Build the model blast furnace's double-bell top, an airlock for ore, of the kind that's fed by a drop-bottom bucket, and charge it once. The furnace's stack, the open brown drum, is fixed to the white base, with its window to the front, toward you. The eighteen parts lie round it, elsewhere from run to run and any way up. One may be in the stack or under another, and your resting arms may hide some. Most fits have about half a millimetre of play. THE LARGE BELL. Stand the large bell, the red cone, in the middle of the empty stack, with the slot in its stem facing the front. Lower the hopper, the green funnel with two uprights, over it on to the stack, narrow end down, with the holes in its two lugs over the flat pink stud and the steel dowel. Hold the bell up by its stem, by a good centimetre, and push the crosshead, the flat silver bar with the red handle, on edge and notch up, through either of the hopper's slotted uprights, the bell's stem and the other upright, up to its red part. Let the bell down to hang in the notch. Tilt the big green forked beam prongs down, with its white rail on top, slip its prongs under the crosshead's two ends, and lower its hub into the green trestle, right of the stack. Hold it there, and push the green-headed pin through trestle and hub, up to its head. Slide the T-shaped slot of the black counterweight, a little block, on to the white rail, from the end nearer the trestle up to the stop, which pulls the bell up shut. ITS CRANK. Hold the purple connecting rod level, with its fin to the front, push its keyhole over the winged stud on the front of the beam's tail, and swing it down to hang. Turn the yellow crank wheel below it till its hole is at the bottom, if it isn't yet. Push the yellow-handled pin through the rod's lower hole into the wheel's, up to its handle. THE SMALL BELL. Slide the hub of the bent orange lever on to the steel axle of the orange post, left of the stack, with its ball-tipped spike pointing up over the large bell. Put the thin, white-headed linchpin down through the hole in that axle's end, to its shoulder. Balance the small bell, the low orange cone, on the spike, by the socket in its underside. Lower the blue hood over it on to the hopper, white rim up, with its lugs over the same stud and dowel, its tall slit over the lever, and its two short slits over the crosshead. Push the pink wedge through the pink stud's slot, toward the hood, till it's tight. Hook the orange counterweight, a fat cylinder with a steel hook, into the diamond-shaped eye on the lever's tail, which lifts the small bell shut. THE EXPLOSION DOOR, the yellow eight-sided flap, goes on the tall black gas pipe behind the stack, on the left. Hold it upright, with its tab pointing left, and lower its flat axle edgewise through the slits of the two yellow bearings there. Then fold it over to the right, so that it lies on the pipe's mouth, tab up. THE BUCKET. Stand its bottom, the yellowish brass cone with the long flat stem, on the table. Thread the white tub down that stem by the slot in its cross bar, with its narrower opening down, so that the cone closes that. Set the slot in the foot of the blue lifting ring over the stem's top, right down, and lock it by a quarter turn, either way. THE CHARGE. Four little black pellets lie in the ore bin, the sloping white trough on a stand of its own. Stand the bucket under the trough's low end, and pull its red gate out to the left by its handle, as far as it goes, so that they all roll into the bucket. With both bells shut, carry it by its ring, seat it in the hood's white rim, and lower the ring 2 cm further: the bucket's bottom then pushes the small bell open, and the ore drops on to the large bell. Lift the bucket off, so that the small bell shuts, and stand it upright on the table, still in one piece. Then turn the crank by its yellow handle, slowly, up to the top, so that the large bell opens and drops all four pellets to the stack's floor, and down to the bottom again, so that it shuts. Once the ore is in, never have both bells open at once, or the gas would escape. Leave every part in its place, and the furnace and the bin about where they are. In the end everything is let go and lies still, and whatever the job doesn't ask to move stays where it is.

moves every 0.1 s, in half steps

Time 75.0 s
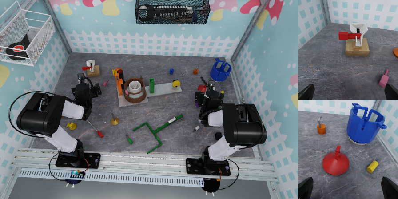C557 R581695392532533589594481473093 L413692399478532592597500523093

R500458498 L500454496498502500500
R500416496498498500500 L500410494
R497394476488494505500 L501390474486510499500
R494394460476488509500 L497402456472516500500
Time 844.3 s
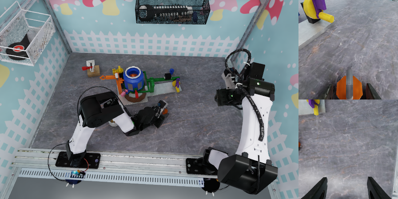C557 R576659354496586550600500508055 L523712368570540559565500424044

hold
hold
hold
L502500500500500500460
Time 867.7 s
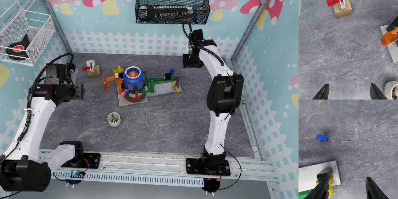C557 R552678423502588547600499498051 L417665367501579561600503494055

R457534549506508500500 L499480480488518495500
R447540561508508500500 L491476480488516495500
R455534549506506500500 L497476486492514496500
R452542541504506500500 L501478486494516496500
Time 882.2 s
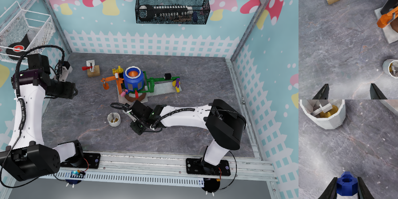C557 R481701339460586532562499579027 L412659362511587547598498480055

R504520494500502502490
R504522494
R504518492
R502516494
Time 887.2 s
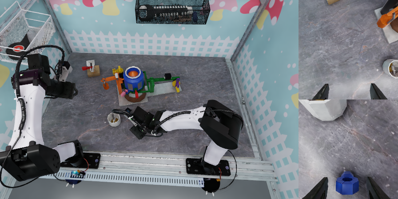C557 R482708337460585533562499578053 L412659362511587547598498480055

hold
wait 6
R508484496 L525512489498506502494
R513470489 L553522477496510502494
R519456485 L572532468494514502500
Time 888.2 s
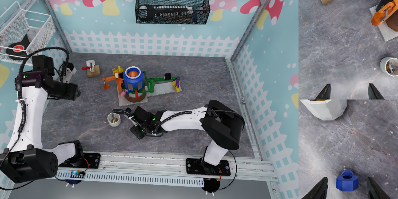C557 R482706337460585533562499578054 L417661361513588546597499474050

R525444483 L572536464492510502500
R531444484 L566538468492506504500
R533448484498502496500 L561538473492504504500
R552452493498510496500 L559538473494502506492
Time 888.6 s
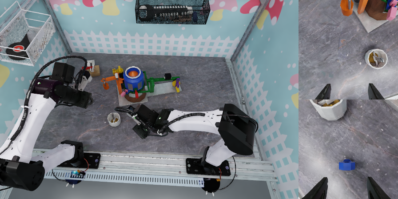C557 R486698334459585534563499578054 L431666355518590541593498463048

R568452502498516496500 L557536475494500506492
R577454510498520498500 L555534477496500506495
R591462515498522496500 L551532479496500504493
R599474516496524492500 L551532481496498504493
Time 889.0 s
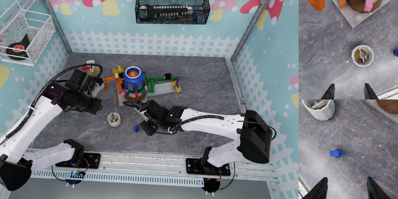C557 R495689336460583538569500572054 L442671350520591537590498456038

R601478514495524490500 L553534481496500506500
R601478512496524492500 L557538479496502506500
R601478510496524492500 L559540479496502506500
R601478510496524492500 L561538478496502506500
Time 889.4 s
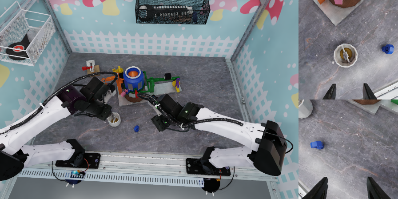C557 R509684340466584543578500563054 L453676345521593532586498449036

R599478508494522492500 L565538480498502506495
R599478508494522492500 L567538478498504506495
R595476507494520494500 L567540478498504506500
R590472503494516494500 L565540480498504504500
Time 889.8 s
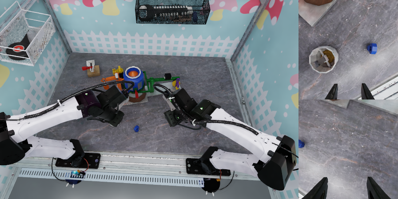C557 R524680344474584547587499550054 L466681340521594527582498442032

R586468503494514496500 L563542482498504504500
R582464503494512498500 L563540482500504504500
R578458506496512500500 L552542491500504504500
R576456504496512500500 L542540498
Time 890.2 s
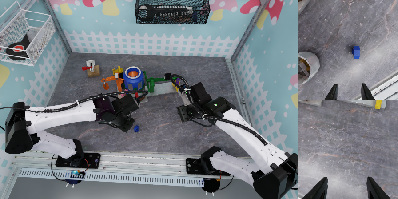C557 R538676347482585549593498537054 L476688337521595523579497438032

R574456504498510500500 L532538504504500502500
R574458502498510500500 L520538505
R574458502498508500500 L510538505
R564460500496506502500 L502534508
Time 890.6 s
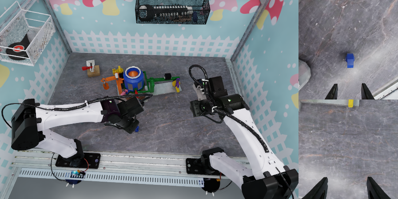C557 R552670350489585551597498524054 L480692337522595523578496438032

R562458502498504502500 L500528508
R562460504496504502500 L498526506
R544470501496502502500 L494522506502498506500
R540472502498500502500 L492518504502498506500
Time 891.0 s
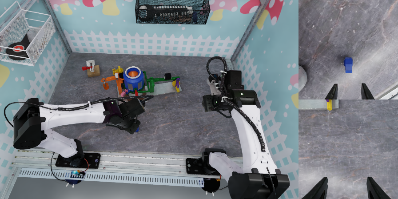C557 R564666352495586551599498515054 L481694338523594523578496438032

R534474500498498504500 L490514503502498506500
R532474502498500504500 L490514501502500508500
R526474505500500504500 L488514499502500508500
R518476503500498504500 L486514499500500508500
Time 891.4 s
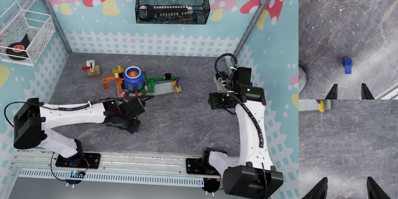C557 R570663353497586551599498510054 L482694338524594524578496438032

R520478503 L486514501500498508500
R514480503500498504500 L486514501502498508500
R508482502 L488514499502500508500
R506482500500498504500 L488514499500500508500
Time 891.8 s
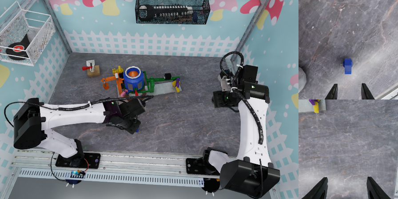C557 R574662354498586550600498508054 L482694338524594524578496438032

R508482502 L486514501502498508500
R508482502 L486514501502498508500
R506484502502498504500 L488514499500500508500
R504484502 L486512501500498508500
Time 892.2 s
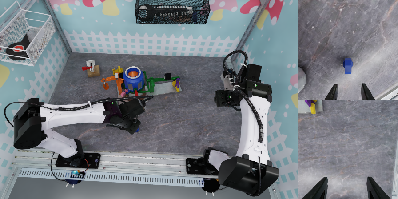C557 R576661355499586550600498506054 L482695338524594524578496438032

R500486500 L486512501502500508500
R498486500 L488512499502500508500
R496486500500496504500 L488512499500500508500
R494486500 L488512499500500508500
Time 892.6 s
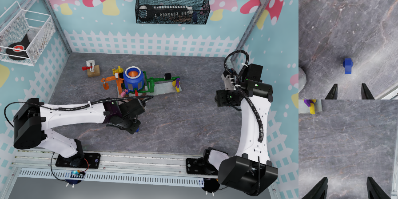C557 R577661355499586550600498506054 L482695338524594524578496438032

R494488500 L488512501502498508500
R494488500 L488512499500500508500
R494490500 L488512499502500508500
R494490500 L488512501502500508500
R494488500 L488512499500500508500
R494488500 L486512501500498508500
R494490500 L486512501500498508500
R494488500 L488512499500500508500
R494488500 L488512499502500508500
R494488500 L488512499502500508500
R494488500 L488512499500500508500
R494488500 L486512501500498508500
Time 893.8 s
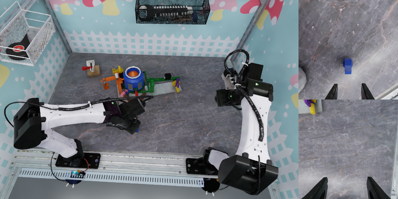C557 R577660355499587550600498506054 L482695338524594524578496438032

R496492500 L486512501502498508500
R496496498 L488512499500500508500
L488512499500500508500
L488512499502500508500
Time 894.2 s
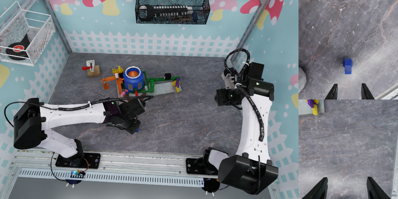C557 R576659355497586550600499507054 L482695338524594524578496438032

L488512499502500508500
L484518499503498512500
L478522501503498514500
L478522501503498514500
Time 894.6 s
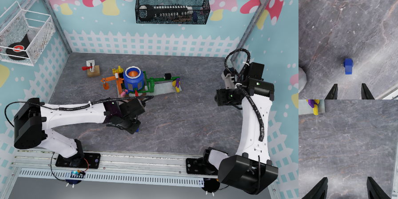C557 R576659355497586550600499508054 L481695338523594524578496438032

L480518501503498512500
L486512501502498508500
L490506501500498506500
L490506501
L490506501
L490506499
L492506498
L490506499
L490506501
L490506501
L490506499
L492506498
L490506499
L490506501
L490506501
L490506499
L498526502500502506500
L504540506498502506500
L508548508498502506500
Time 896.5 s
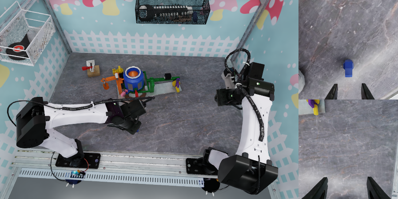C557 R576659355497586550600499508054 L482698338522595523578497438032

L506548508498502504500
L506538508
L504532508
L502526506
